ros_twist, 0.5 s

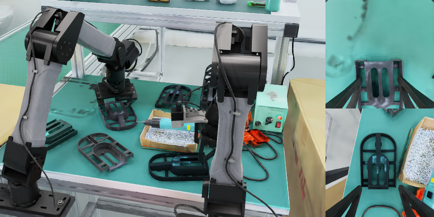R 230 -150 63, -10 35 -93, 97 26 -1, 83. L 456 160 27, 34 16 -93, 50 -87 3, 80. Camera -602 -235 664, 84 19 -50, 22 -98 0

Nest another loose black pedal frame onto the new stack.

right_twist: {linear: {x: 0.000, y: -0.001, z: 0.000}, angular: {x: -0.01, y: 0.00, z: 0.00}}
right_gripper: {position: 0.084}
left_twist: {linear: {x: 0.001, y: -0.001, z: -0.003}, angular: {x: 0.00, y: 0.00, z: 0.00}}
left_gripper: {position: 0.045}
